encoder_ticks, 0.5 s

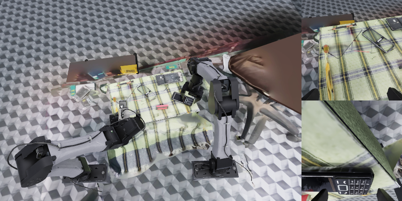R joints 8 130 102 -74 -8 33, 372 -232 33, -24 12 -96, -44 -90 0, 66. L joints -62 77 39 -16 -47 -46, 255 103 131, 84 0 -55, 0 -100 0, 91. Camera -103 -17 950, 46 0 -89, -3 -100 -2
2135,3527,3206,1203,1957,2418,66,1343,2924,2496,1860,1518,1519,91

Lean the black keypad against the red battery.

2133,3534,3199,1211,1952,2418,65,1343,2924,2496,1860,1518,1519,91
